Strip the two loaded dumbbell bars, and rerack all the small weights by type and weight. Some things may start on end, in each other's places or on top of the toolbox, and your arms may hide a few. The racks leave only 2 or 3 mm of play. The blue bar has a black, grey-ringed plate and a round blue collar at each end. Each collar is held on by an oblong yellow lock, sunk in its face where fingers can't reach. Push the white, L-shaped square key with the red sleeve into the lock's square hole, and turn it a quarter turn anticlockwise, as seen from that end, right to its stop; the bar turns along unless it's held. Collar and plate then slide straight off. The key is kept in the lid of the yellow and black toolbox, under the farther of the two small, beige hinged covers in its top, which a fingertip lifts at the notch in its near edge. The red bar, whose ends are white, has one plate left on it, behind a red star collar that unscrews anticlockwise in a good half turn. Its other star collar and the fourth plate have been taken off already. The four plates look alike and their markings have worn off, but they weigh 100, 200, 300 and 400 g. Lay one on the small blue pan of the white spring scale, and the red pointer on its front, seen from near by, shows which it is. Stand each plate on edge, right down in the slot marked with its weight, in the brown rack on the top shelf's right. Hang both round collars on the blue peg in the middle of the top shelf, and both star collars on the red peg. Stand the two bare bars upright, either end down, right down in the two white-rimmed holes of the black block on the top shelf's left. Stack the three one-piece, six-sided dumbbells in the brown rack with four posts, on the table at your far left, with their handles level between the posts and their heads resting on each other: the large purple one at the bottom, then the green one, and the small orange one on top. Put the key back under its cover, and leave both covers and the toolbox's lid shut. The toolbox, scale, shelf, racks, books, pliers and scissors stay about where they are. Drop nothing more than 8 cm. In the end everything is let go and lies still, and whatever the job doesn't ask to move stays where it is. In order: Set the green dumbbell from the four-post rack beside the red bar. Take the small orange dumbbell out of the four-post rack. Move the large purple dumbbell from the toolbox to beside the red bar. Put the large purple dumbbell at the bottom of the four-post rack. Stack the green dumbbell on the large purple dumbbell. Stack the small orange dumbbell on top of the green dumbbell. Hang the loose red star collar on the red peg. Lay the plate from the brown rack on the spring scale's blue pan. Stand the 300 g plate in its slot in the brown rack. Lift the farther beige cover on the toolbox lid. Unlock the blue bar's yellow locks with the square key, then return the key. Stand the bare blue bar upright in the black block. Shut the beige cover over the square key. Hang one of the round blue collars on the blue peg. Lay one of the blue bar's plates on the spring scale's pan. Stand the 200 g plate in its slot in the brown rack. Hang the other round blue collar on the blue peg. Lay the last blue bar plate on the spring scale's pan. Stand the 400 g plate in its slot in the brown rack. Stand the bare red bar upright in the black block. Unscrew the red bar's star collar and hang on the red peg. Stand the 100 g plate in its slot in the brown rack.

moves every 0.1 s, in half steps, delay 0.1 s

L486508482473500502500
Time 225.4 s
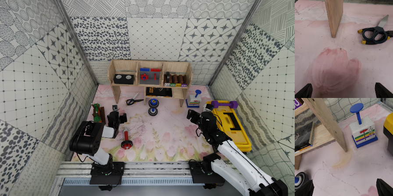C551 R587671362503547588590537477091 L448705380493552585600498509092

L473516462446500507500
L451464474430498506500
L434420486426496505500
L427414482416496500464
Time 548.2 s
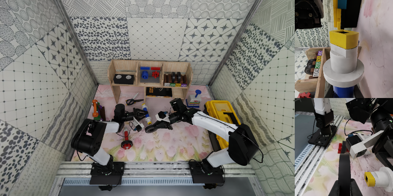C551 R517668334412540476474501597016 L508674362596513526489599494024

R493476498503496510490
R496486499502496506490
R498494501
hold
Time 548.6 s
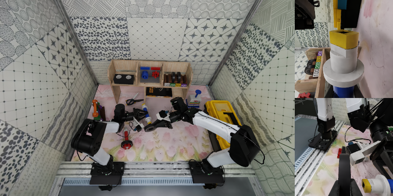C551 R516664334410536475472497596016 L508674362596512525489599494024

R500506500
R500508500
R500508500
R500506500
R500506500
R500506500
R500506500
R501506502
R501506502
R501506502
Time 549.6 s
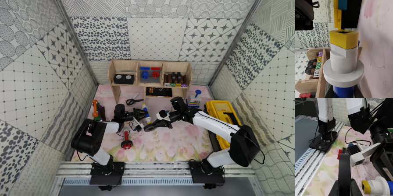C551 R516663334410536474471497596016 L508674362596512525489599495024

R501506502
R501506502
R529508518513514496490
R559512531529526493490
R609514538548544486490
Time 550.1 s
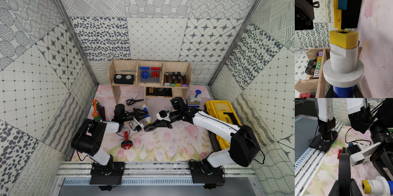C551 R517664334410537476472496596016 L508674362596512525489599495024

R648508540561558482490
R665502537566566476490
R667504534565570473490
R666510539561574468490
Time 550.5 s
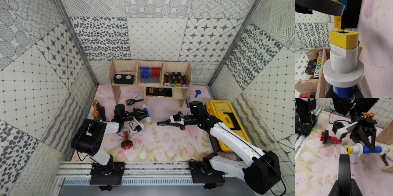C551 R542661339412543519503464593016 L508674362596512525489599495024

R669516542557578462490
R672506549558582458490
R675494554559584456490
R666474570563580454490
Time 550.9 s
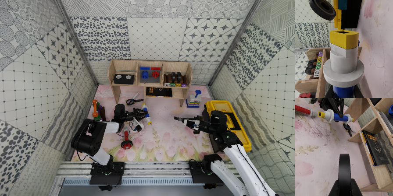C551 R564661343431543558526439575016 L508674362596512525489599495024

R656456586566576451490
R629438620564564450490
R610422645566554449490
R594404665566548451490
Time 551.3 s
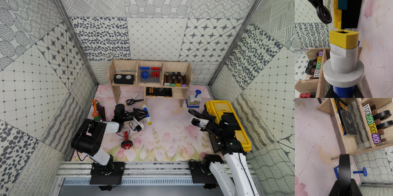C551 R585659356465537586528417548016 L508674362596512525489599495024

R587382670571546454490
R581364665576546454490
R580340661582546454490
R579334659583548456490
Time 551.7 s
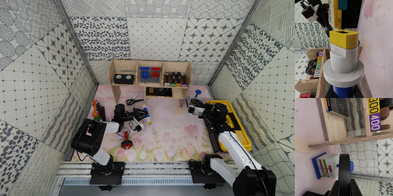C551 R593661378481536591517409539016 L508674362596512525489599495024

R579342653578550462490
R569368629570546471490
R561390602564540477490
R546444557548530486490
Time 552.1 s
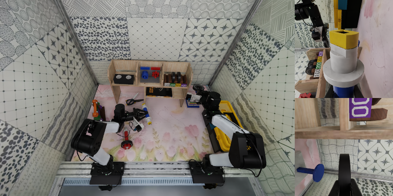C551 R599656403497520598503402520016 L508674362596512525489599495024

R535488522535522493490
R529504499530520496490
R527514487528520497490
R528502489529520499490
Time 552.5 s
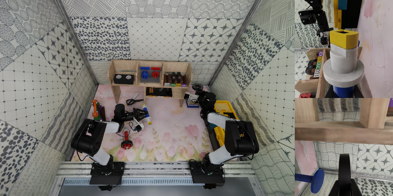C551 R600664408500517599500401517016 L508674362596512525489599495024

R529480493531518498490
R530450496534518500490
R530434496535518499490
R530434495534518500490
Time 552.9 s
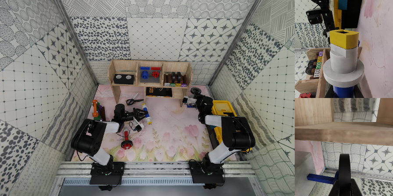C551 R600671407501517599499402517016 L508674362596512525489599495024

R530442495529518499490
R529448493525518500490
R531452492523518499490
R527454493523518499490
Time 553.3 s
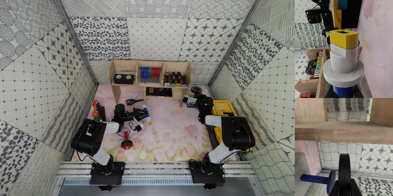C551 R600669407502513599499401513016 L508674362596512525489599495024

R524454496521514500490
R518454498521510500490
R510460499517506501490
R504470499513504500490
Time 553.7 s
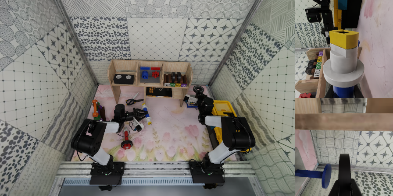C551 R603666407508508599499400508016 L508674362596512525489599495024

R502482499506502500490
R500492500
hold
hold
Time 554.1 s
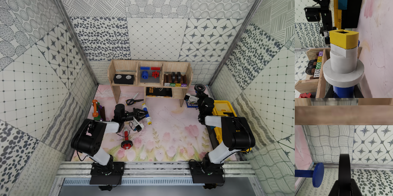C551 R604664407510504599499400504016 L508674362596512525489599495024

hold
R500498500503498501490
R500498500506498500490
R503508501506498500490
R505520503506498500490
R504544505
R502566506496498501490
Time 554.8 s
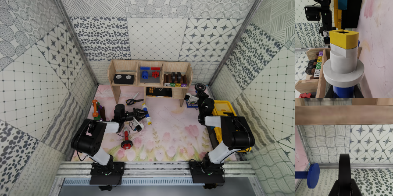C551 R604663407509499600499400499016 L508674362596512525489599495024

R501574504492498501490
R499566503494498500490
R498550501
R498540501498498501490
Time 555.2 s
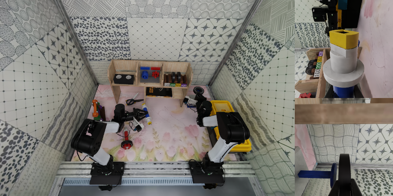C551 R604672407510503600499400503016 L508674362596512525489599495024

R498534501
R498534501
R498540501
R497542499
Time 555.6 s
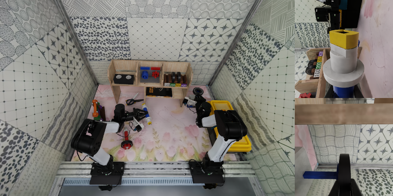C551 R604674407510501600499400501016 L508674362596512525489599495024

R497544499494498500490
R499546498492498501490
R499544498492498501490
R499542498490498501490
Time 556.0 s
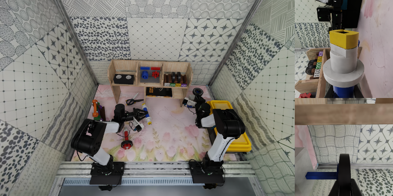C551 R604676407510499600499400499016 L508674362596512525489599495024

R497540499490498501490
R497540499490498501540
R497540499490498501540
R499544498487498500538
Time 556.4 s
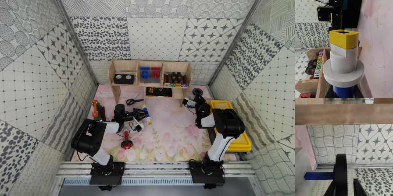C551 R604674407509496599499400496054 L508674362596512525489599495024

R500554500484498501510
R497548499484498501505
R497540499485498501500
R497532499487498500500
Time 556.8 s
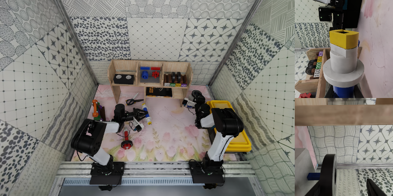C551 R604677407509498600499400498063 L508674362596512525489599495024

R499526498490500501500
R497524499490500501500
R497520499492500501500
R500514500494500500500
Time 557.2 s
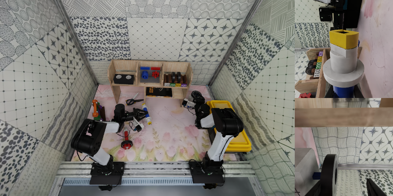C551 R604679407508501600499400501063 L508674362596512525489599495024

R502510499
R502508499
R500506500
R500506500
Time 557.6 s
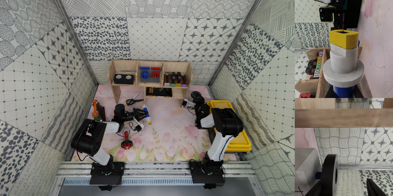C551 R604680407508502600499400502063 L508674362596512525489599495024

R500504500
hold
hold
hold
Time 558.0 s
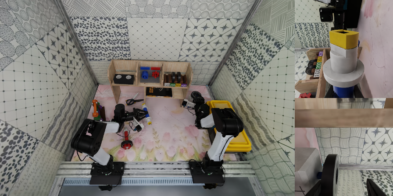C551 R604680407508503600499400503063 L508674362596512525489599495024

hold
hold
R505502503503502501473
R508506506503502501473
R508508512506502500485
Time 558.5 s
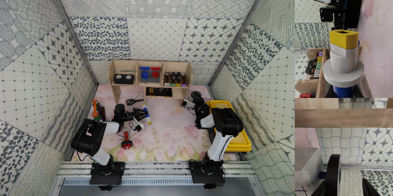C551 R604682407508504600499400504044 L508674362596512525489599495024

R507500516511502501500
R507488516513502500500
R506478517515500499500
R504472513515500499500
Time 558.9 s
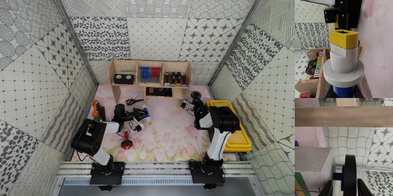C551 R604687408509506599499400506036 L508674362596512525489599495024

R504474511513500500500
R503476510511500501500
R500480506509500501463
R499484503508500499463
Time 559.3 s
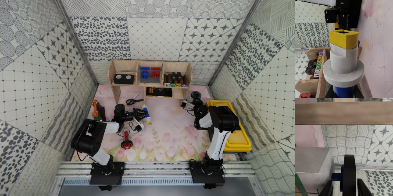C551 R605687408509505599499400505026 L508674362596512525489599495024

R496494499504500501485
R496496499502500499484
R497498499502500499484
hold
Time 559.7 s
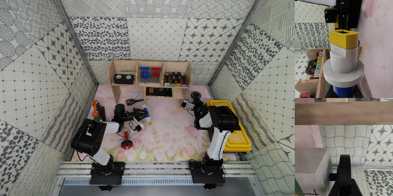C551 R605686408509503600500400503016 L508674362596512525489599495024

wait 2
R501486496498500501490
R500472494492500501490
R500440494492500501490
R501404497
R503386497
R503378497501502504490
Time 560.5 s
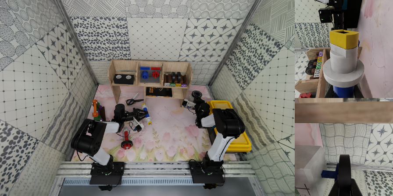C551 R605681407509509599500400510016 L508674362596512525489599495024

R496372487503504516490
R490362476505504530490
R478364438504508551490
R465364411505512568490
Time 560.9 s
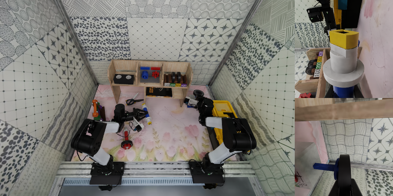C551 R604673402509521597508402520016 L508674362596512525489599495024

R453338393513512578490
R453324387516514581490
R457328386514514582490
R461330386511514580490
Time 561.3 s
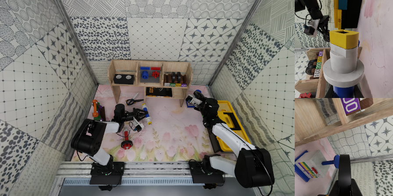C551 R595657386506528596541412523016 L508674362596512525489599495024

R462322384514512582490
R465320379514510582490
R467314393517510585490
R470314407520510586490
